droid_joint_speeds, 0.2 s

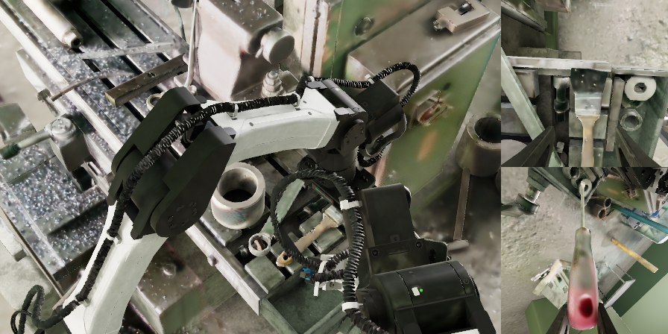R joints 42 68 69 -64 30 -72, 254 -114 242, 63 -12 -77, 76 33 56, 26. L joints -23 124 97 -53 -1 -6, 420 55 60, 17 -5 -98, -29 -96 0, 59. Camera -111 -102 891, 50 30 -81, 51 -86 0

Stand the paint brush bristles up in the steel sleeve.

[0.00, 0.00, 0.00, 0.00, 0.00, 0.00, 1.00, -0.02, 0.11, -0.07, 0.18, 0.00, 0.02, 0.37]
